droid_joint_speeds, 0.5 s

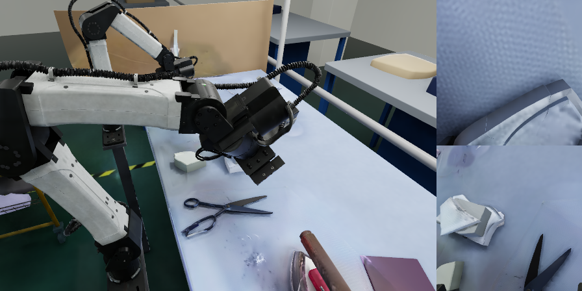R joints -9 70 61 -45 -35 -5, 319 -252 215, 57 49 -66, 28 -87 -41, 94. L joints 8 90 46 -40 -6 -44, 258 355 14, 9 12 -99, 79 -61 0, 80. Camera 81 -664 570, 28 76 -59, 94 -34 0

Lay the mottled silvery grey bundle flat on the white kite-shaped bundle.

[0.00, 0.00, 0.00, 0.00, 0.00, 0.00, 0.00, 0.00, -0.06, 0.07, -0.14, 0.00, 0.00, 0.19]
